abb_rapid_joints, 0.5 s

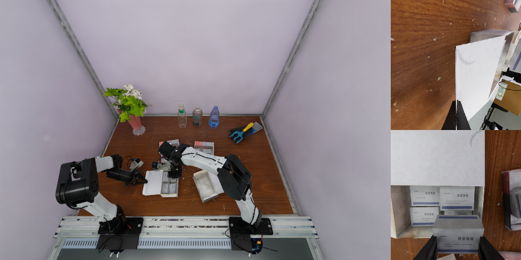R joints 58 116 94 -53 -7 -35, 235 75 94, 4 27 -96, 100 2 5, 48. L joints 14 96 41 -52 48 21, 206 231 48, -1 -77 -64, 1 -64 77, 1. Camera -120 -47 889, 64 0 -77, 0 -100 0
T_ROB_R: MoveAbsJ [57.5,116.5,94.2,-53.1,-7.2,-35.1], vmax, fine, tool0;
T_ROB_R: g_MoveTo 47.5;
T_ROB_L: MoveAbsJ [13.9,95.7,40.5,-51.6,47.9,21.0], vmax, fine, tool0;
T_ROB_L: g_MoveTo 1.0;

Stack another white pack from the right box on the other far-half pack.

T_ROB_R: MoveAbsJ [57.5,118.4,94.3,-52.9,-6.7,-34.7], vmax, fine, tool0;
T_ROB_R: g_MoveTo 44.2;
T_ROB_L: g_MoveTo 0.0;
